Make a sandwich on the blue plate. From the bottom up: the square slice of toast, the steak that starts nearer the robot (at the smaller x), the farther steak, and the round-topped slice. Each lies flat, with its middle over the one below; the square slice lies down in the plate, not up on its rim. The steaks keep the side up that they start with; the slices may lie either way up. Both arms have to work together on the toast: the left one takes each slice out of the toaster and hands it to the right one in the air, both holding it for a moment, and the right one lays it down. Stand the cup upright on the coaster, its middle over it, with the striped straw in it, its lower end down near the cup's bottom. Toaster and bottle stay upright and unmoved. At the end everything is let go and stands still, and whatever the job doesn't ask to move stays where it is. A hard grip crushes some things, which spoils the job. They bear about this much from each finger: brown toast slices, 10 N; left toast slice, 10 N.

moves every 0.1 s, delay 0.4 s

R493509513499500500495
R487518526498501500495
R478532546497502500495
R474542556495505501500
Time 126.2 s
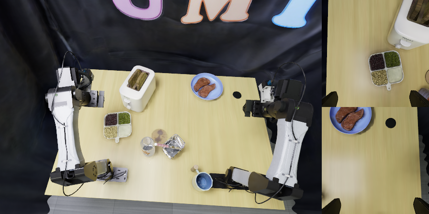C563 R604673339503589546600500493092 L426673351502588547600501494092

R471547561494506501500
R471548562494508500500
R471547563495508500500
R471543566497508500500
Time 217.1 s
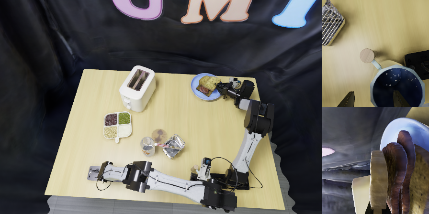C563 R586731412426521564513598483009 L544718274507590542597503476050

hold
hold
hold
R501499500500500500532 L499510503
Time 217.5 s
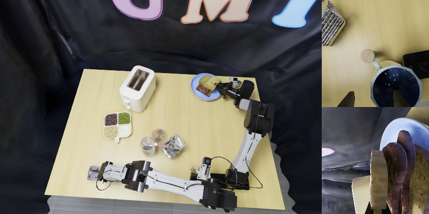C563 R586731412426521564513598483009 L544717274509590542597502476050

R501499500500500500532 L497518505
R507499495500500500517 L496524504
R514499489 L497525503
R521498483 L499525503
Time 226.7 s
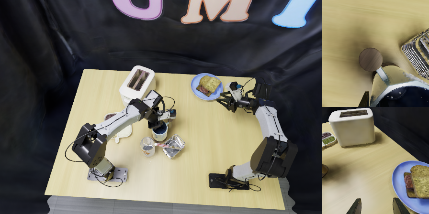C563 R576697368425543549556503583041 L503721342544590505511500401013

L499511500498500502500
L500511500
L500511500498500502500
L500511500498500502500
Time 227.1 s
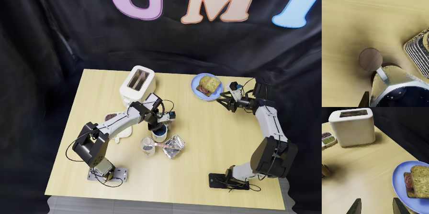C563 R576697368425543549556503583041 L503726342544590505510501401013

L499509499
L499505499
L500502500
hold
hold
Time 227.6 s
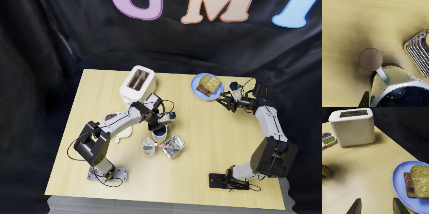C563 R576697368425543549556503583041 L503728342543590504510499401013

hold
hold
hold
L500499500500500500537
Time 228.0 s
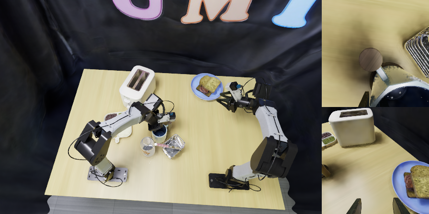C563 R576697368425543549556503583041 L503729341542591503510499401013

L500499500500500500537
L500499500500500500520
hold
L500483500
L500468501
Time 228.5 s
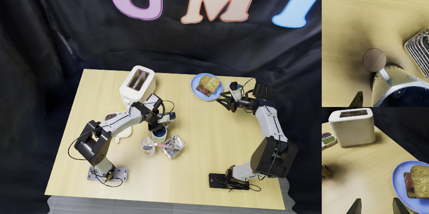C563 R576697368425543549556503583041 L503729341542591503510499401039

R491500491500496499500 L503448504
R483501481500492497500 L506434508505500497500
R468501466500486494500 L502433508506499496500
R459500456502482492500 L497437507506498496500
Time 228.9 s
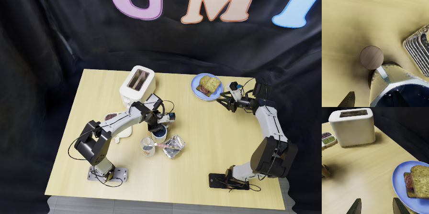C563 R576697368425543549556503583041 L501727340539592500511495401049

R453501450504480490500 L479444507505491496500
R453503448504479490500 L464447509505485497500
R452506447503479489500 L450450509506476497500
R452508448502480489500 L446451510507470497500
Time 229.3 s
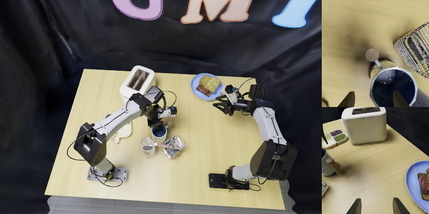C563 R568697360421547539547507588041 L502713341539592500511495401049

R452510448501481489500 L441457509506465498500
R452511449499482489500 L438463508504463499500
R451515451497484489500 L436467508503462499500
R450518454497486489500 L435468508503462499500
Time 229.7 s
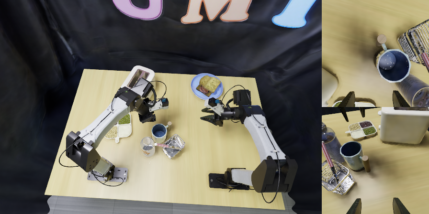C563 R546696338417554515519501598041 L488697344540591511530498405049

R454523466497493491500 L435467508504462499500
R458526476497499493500 L435467506505463500500
R466531489496504494500 L435468505505463500500
R471535497495506494500 L434469504505463500500
